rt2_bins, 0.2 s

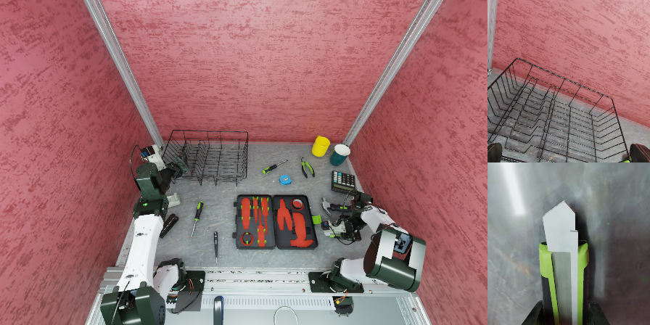R 182 -386 18, -1 -1 -100, 100 -9 0, 34. L 368 330 312, 98 -4 -21, 5 -90 43, 99. Camera -113 58 898, 62 0 -78, 1 -100 1

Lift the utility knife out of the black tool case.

0 128 127 129 126 128 127 255 128 128 128 128 128 128 0
